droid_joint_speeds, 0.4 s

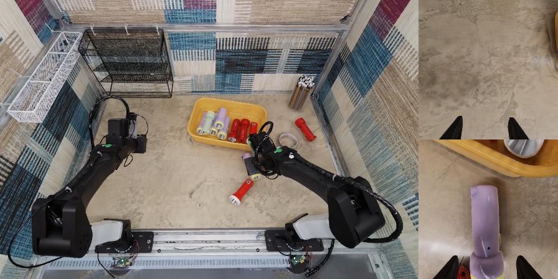R joints 28 76 45 -34 8 12, 274 -189 69, 41 7 -91, 23 -97 3, 57. L joints -4 71 46 -20 0 0, 356 277 140, 70 -6 -71, -9 -100 0, 47. Camera -158 -4 892, 56 0 -83, -1 -100 -1

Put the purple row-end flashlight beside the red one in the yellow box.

[-0.05, 0.16, -0.15, 0.32, -0.04, -0.09, 0.38, 0.00, 0.00, 0.00, 0.00, 0.00, 0.00, 0.50]
